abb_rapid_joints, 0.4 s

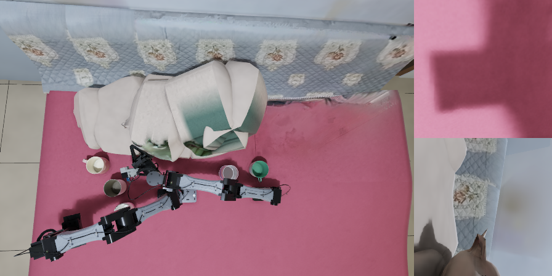R joints 81 158 146 13 42 -104, 228 437 217, 78 63 2, -16 17 97, 0. L joints 108 130 118 -75 6 5, -122 688 86, 8 8 -99, 97 22 10, 92. Camera 117 200 1220, 15 -9 -98, -1 -100 9
T_ROB_R: MoveAbsJ [80.7,157.8,145.5,13.4,41.9,-104.1], vmax, fine, tool0;
T_ROB_R: g_MoveTo 0.0;
T_ROB_L: MoveAbsJ [107.7,129.6,117.9,-75.2,5.7,4.9], vmax, fine, tool0;
T_ROB_L: g_MoveTo 91.9;

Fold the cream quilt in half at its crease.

T_ROB_R: MoveAbsJ [79.3,160.0,146.7,12.9,45.0,-97.8], vmax, fine, tool0;
T_ROB_R: g_MoveTo 59.6;
T_ROB_L: g_MoveTo 92.1;
